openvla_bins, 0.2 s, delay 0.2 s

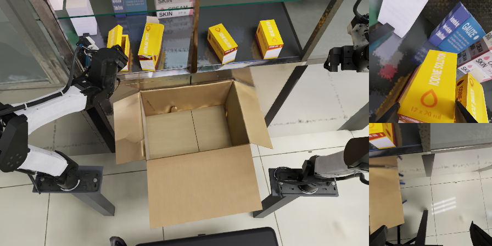R 461 -169 834, -2 0 100, 100 0 2, 92. L -243 -233 965, -7 -68 73, 75 -51 -41, 60. Camera 976, 1 -45 -89

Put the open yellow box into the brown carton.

128 128 128 128 128 128 255 129 128 128 128 127 131 250
